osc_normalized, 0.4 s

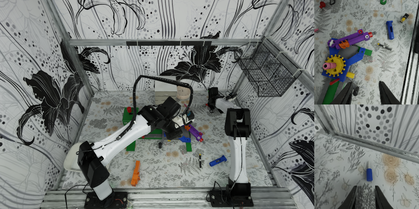R 552 -440 43, 28 -77 -58, -94 -34 -1, 30. L 242 -46 240, 16 -54 -83, -96 -28 0, 40. Camera -125 60 884, 64 -1 -77, -1 -100 0

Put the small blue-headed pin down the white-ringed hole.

[0.000, -0.009, -0.009, 0.003, 0.003, 0.004, 0.39, -0.008, 0.002, 0.005, 0.002, 0.005, 0.001, 0.19]
